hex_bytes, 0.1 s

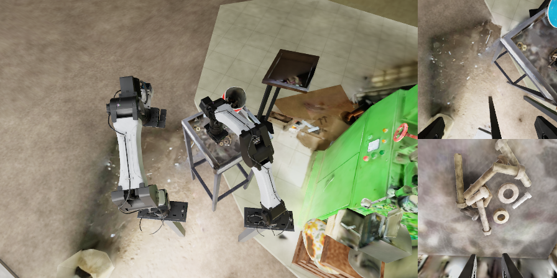R 40 935 530, 1 100 -4, 64 -4 -77, 27. L -213 687 478, 5 88 46, 100 -1 -9, 95. Camera 988, 1 87 50, 100 -1 0

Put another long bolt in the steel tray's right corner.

8197EF87081C7F9819B9C800800800800800800000
